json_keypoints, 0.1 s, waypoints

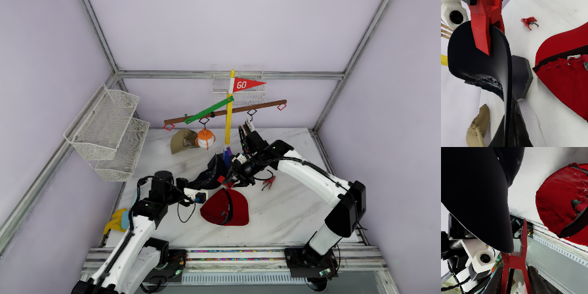R 219 34 239, -21 72 -66, -22 -70 -68, 26. L 237 151 181, 54 -71 -46, -68 -3 -74, 7. Camera -130 74 885, 64 -2 -77, -1 -100 1
{"right": {"points": [244.0, -52.5, 318.6, 223.7, 49.6, 254.8, 213.8, 17.7, 223.4]}, "left": {"points": [173.2, 235.8, 236.9, 228.5, 150.7, 171.5, 246.5, 151.5, 191.0]}}

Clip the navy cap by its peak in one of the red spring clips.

{"right": {"points": [242.0, -53.4, 319.6, 228.0, 61.6, 267.9, 210.3, 4.6, 211.4]}, "left": {"points": [172.1, 236.3, 234.6, 230.7, 151.4, 172.4, 244.1, 152.2, 187.2]}}
